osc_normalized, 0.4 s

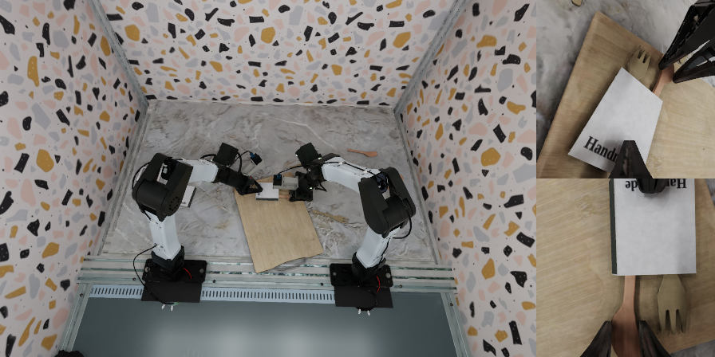R 271 -82 33, -2 41 -91, 100 -2 -3, 25. L 293 39 40, -2 -79 -61, -74 -40 54, 0. Camera -190 14 960, 50 -1 -87, 2 -100 2

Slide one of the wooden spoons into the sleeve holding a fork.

[0.003, 0.078, -0.003, 0.000, 0.000, 0.000, 0.77, 0.000, 0.000, 0.000, 0.000, 0.000, 0.000, 0.99]
